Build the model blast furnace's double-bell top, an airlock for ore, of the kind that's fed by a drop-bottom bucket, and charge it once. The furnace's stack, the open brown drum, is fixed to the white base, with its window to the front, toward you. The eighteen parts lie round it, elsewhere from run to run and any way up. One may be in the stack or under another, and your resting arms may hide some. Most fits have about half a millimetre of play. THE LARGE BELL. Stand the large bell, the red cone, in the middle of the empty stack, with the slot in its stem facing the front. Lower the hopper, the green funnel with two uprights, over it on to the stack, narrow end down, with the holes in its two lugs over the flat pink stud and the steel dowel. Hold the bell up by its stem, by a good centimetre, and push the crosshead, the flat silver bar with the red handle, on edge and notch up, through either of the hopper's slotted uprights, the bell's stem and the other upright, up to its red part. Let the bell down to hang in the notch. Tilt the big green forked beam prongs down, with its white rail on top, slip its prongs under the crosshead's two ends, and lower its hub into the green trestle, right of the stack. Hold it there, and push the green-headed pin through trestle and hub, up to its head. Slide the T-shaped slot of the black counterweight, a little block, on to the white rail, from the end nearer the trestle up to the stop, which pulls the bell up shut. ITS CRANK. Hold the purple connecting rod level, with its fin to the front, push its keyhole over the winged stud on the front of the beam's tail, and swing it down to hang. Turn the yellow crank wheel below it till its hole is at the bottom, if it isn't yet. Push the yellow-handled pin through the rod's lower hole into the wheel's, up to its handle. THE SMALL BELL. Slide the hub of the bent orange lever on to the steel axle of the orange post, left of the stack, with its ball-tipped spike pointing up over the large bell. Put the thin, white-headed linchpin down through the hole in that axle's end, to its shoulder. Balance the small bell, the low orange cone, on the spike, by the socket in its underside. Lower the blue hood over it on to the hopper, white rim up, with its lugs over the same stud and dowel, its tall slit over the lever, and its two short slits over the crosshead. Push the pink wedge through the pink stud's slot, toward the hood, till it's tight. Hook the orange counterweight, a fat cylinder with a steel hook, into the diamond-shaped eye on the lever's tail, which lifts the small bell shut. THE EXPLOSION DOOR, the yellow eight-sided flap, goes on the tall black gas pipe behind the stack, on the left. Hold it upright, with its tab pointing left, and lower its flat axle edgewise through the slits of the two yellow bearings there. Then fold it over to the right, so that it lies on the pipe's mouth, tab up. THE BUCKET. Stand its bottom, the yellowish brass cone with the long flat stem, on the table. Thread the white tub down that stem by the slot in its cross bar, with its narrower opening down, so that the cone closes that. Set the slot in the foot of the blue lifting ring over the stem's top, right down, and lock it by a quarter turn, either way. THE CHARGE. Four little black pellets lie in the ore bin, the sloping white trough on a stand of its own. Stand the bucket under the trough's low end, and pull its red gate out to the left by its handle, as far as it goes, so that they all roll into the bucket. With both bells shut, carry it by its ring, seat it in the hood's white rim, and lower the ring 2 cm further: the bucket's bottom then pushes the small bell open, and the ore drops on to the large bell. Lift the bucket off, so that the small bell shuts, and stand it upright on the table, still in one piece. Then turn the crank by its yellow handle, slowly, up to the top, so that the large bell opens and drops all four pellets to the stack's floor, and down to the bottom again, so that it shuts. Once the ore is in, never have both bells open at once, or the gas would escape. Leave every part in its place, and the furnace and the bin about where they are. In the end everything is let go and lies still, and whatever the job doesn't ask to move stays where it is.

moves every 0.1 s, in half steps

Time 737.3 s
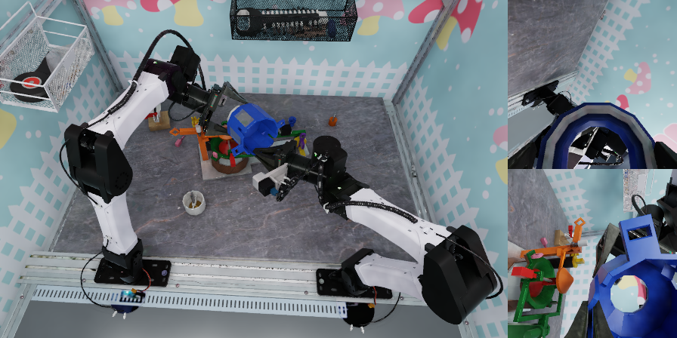C557 R501655361412511547499402522005 L493646380591539484542421545091

L512494493504496500500
L508492496506496500500
L502492496506496500500
L496490498506494502500
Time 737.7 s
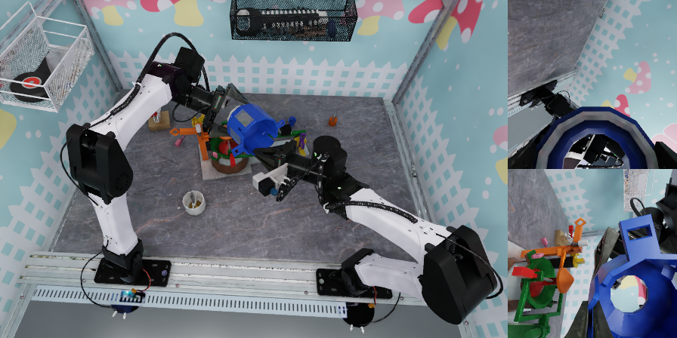C557 R501655361412512546499403522005 L495646380591538483541421545091

L494490498506494502500
L492490496506496502500
L492492496506496502500
L492492496506496502500
L492492496506496502500
L492492496506496502500
L492492496506496502500
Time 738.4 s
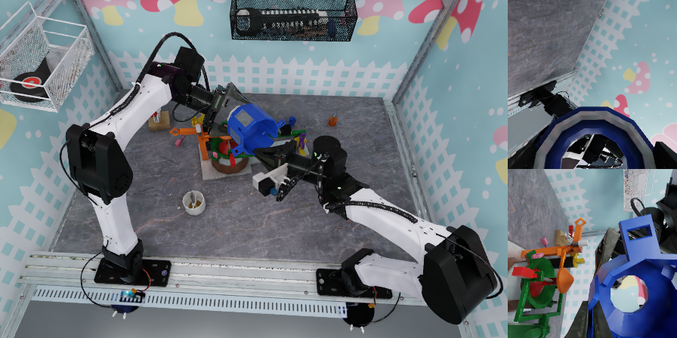C557 R501655361412512546499403522005 L495646380591538484541421545091

L492492496506496502500
L494492496504496502500
L496496500
hold
